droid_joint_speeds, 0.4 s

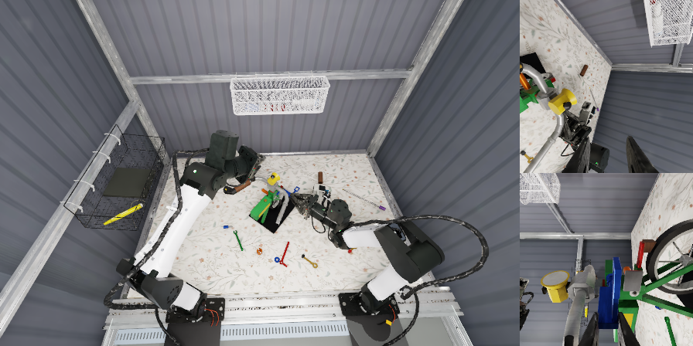R joints 25 95 28 66 -26 89, 349 -63 178, 64 77 0, 0 -1 -100, 17. L joints -28 87 103 -47 15 -74, 353 65 385, 61 -61 -50, 25 -45 86, 34. Camera -118 74 898, 64 -1 -77, -3 -100 -1

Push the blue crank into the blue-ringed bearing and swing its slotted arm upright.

[0.02, 0.02, 0.04, -0.02, 0.02, 0.00, 1.00, 0.00, 0.00, 0.00, 0.00, 0.00, 0.00, 0.63]
